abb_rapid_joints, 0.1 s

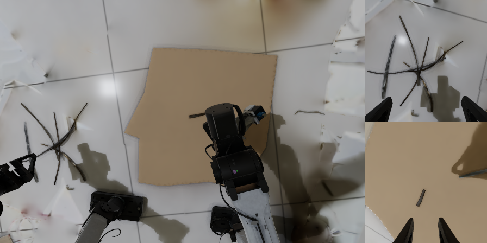R joints 22 100 85 -60 5 72, 358 -99 150, 27 2 -96, -74 -63 -22, 34. L joints 61 80 74 -66 16 31, 185 468 200, 39 13 -91, 45 -89 6, 95. Camera 397 -13 746, -8 4 -100, 11 -99 -5
T_ROB_R: MoveAbsJ [22.3,100.3,85.3,-60.2,5.1,71.9], vmax, fine, tool0;
T_ROB_R: g_MoveTo 33.6;
T_ROB_L: MoveAbsJ [61.1,79.7,74.2,-66.2,16.3,31.2], vmax, fine, tool0;
T_ROB_L: g_MoveTo 94.6;

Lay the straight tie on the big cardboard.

T_ROB_R: MoveAbsJ [24.6,111.0,94.2,-67.0,2.9,85.2], vmax, fine, tool0;
T_ROB_R: g_MoveTo 28.3;
T_ROB_L: MoveAbsJ [63.1,84.2,77.1,-65.8,12.0,31.3], vmax, fine, tool0;
